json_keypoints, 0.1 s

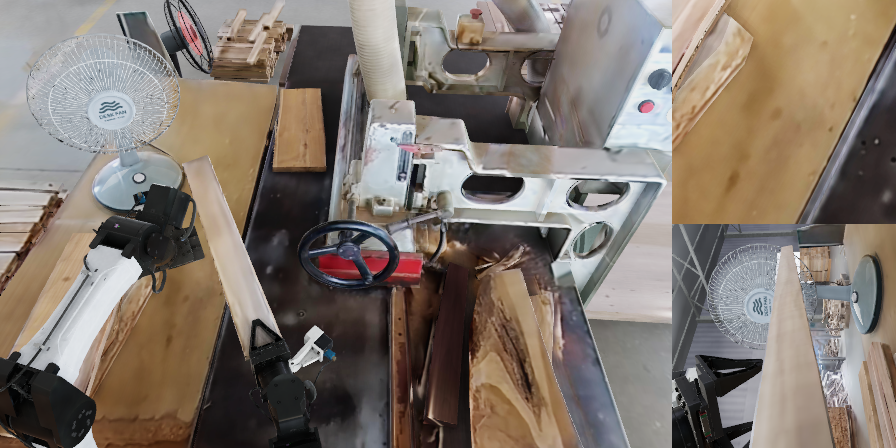R 308 -48 231, 88 46 6, 4 6 -100, 23. L 428 154 282, 54 29 -79, 47 -88 1, 94. Camera -157 -225 1019, 68 5 -73, 7 -100 0
{"right": {"points": [201.6, -103.3, 223.3, 306.7, -48.9, 252.4, 308.4, -46.3, 209.2]}, "left": {"points": [363.0, 119.2, 376.8, 455.0, 103.3, 282.1, 400.8, 203.8, 281.5]}}

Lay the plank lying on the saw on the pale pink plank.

{"right": {"points": [196.1, -80.7, 220.8, 298.9, -22.9, 245.3, 301.0, -21.7, 225.4]}, "left": {"points": [369.1, 105.3, 373.9, 462.0, 99.7, 278.9, 399.9, 196.0, 281.7]}}
